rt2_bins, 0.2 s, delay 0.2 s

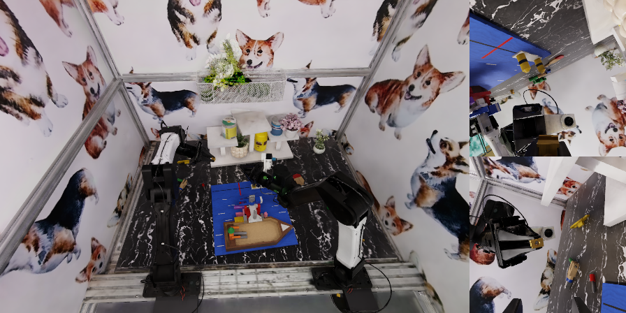R 404 27 161, 61 79 -8, 21 -25 -95, 34. L 470 171 162, 0 -86 -52, 88 -25 41, 14. Camera -145 74 863, 66 -1 -75, -3 -100 -2

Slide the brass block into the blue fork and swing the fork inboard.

0 128 126 129 127 127 126 156 123 115 126 125 143 133 255
